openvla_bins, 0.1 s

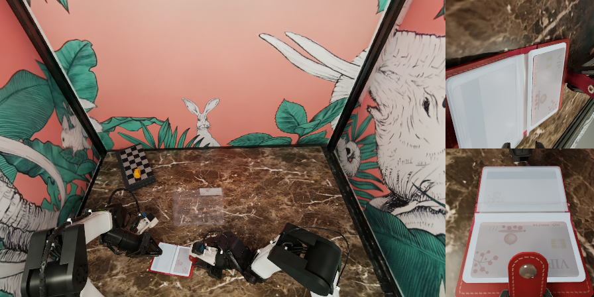R -88 393 828, -84 27 47, 16 -71 69, 21. L -226 360 823, 72 53 44, 68 -44 -59, 16. Camera 893, -2 -69 -73

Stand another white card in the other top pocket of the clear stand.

128 128 128 128 128 127 29 121 129 129 128 126 130 43
